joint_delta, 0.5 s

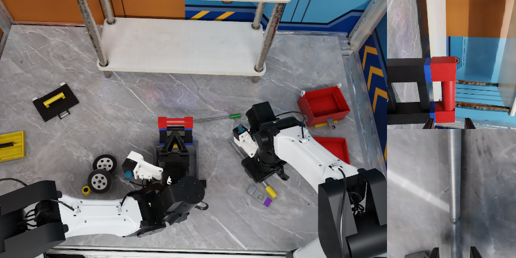R joints 17 94 55 -51 0 -18, 251 -227 24, -1 -1 -100, 57 -82 1, 29. L joints -69 103 48 33 -70 -111, 287 -6 149, 99 3 -14, 14 0 99, 28. Camera -43 -40 890, 43 -1 -90, 2 -100 2

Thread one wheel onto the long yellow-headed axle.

R499519497513501501501 L500500500500500500501
